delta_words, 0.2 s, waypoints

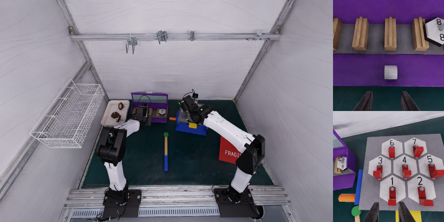R 144 633 541, 9 69 72, 97 10 -21, 25. L -157 801 619, 4 72 69, 100 0 -6, 33. Camera 887, 0 75 66, 100 0 0

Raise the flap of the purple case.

R right 0 tipaway 0 close 1 L right 4 down 3 near 15 tipaway 6 tipright 1 close 1
